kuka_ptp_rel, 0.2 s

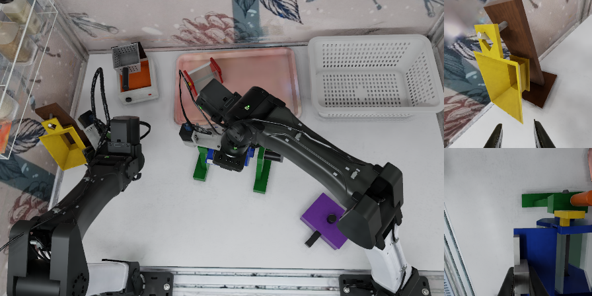R joints 50 122 122 -77 -12 -25, 270 67 187, -3 30 -95, 97 -22 -10, 14. L joints -4 84 43 -13 -55 -26, 327 418 142, 39 79 -47, 75 -57 -34, 32. Camera -11 7 905, 40 8 -91, 2 -100 -8

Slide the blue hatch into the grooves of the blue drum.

R: PTP_REL {A1 -0.27, A2 0.49, A3 0.58, A4 -0.16, A5 -0.06, A6 -0.33}
R: GRIP(0.0)
L: GRIP(32.1)
